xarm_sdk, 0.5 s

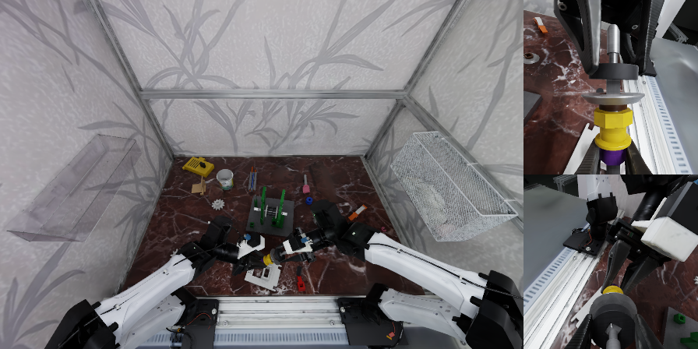R 132 -6 195, -21 88 -43, 94 31 16, 39. L 124 55 144, -13 -90 -41, -97 3 24, 22. Camera -51 61 800, 64 -1 -77, -1 -100 0
right.set_servo_cartesian([132.3, -5.7, 195.1, 160.1, -62.7, 125.9])
right.set_gripper_position(351)
left.set_servo_cartesian([123.8, 54.6, 143.6, 149.4, -61.7, -64.0])
left.set_gripper_position(197)

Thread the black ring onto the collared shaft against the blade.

right.set_servo_cartesian([133.0, -4.9, 206.1, 157.6, -62.8, 125.5])
right.set_gripper_position(250)
left.set_servo_cartesian([127.0, 49.5, 156.3, 152.3, -64.7, -67.5])
left.set_gripper_position(98)
